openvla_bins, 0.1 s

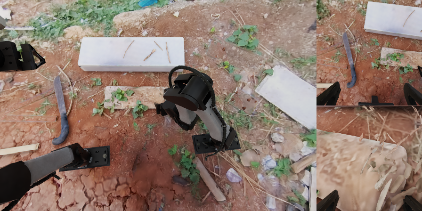R 29 -21 815, -39 -44 81, 91 -28 29, 93. L -387 -125 406, -7 -18 98, 99 -12 5, 93. Camera 796, 3 -31 -95

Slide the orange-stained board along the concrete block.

121 129 128 129 126 126 255 128 128 128 128 128 128 255
